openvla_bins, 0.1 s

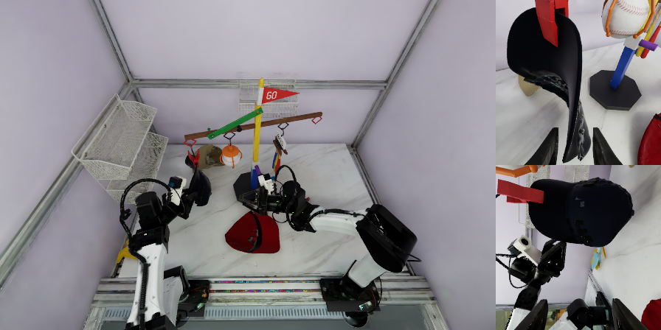R -13 133 779, -97 -6 22, 16 51 84, 61. L -213 106 780, 42 -44 80, 90 32 -30, 34. Camera 885, 1 -64 -77

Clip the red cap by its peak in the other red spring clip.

128 128 128 128 128 128 172 127 129 124 128 129 129 94
